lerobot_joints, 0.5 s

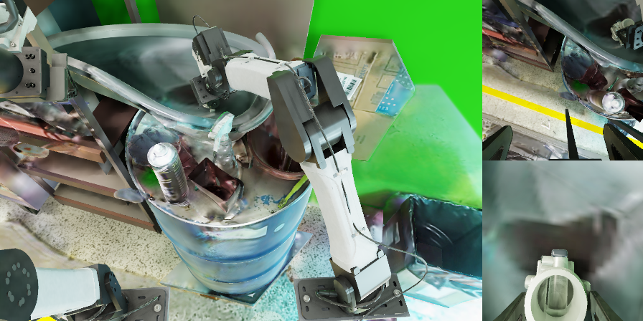R joints 28 133 104 -21 3 2, 535 41 116, 59 25 -77, 42 -91 2, 60. L joints 14 77 99 -83 6 12, 278 279 372, 50 1 -86, 0 -100 -1, 92. Camera -99 -15 715, 55 -3 -83, -6 -100 -1
{"right_j1.pos": 27.9, "right_j2.pos": 133.1, "right_j3.pos": 104.4, "right_j4.pos": -21.3, "right_j5.pos": 3.0, "right_j6.pos": 1.6, "right_grip.pos": 65, "left_j1.pos": 13.5, "left_j2.pos": 76.9, "left_j3.pos": 99.4, "left_j4.pos": -83.0, "left_j5.pos": 6.1, "left_j6.pos": 12.0, "left_grip.pos": 100}

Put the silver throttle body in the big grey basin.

{"right_j1.pos": 28.6, "right_j2.pos": 133.5, "right_j3.pos": 104.6, "right_j4.pos": -19.2, "right_j5.pos": 2.4, "right_j6.pos": 2.5, "right_grip.pos": 20, "left_j1.pos": 13.5, "left_j2.pos": 76.9, "left_j3.pos": 99.4, "left_j4.pos": -83.0, "left_j5.pos": 6.1, "left_j6.pos": 12.0, "left_grip.pos": 100}
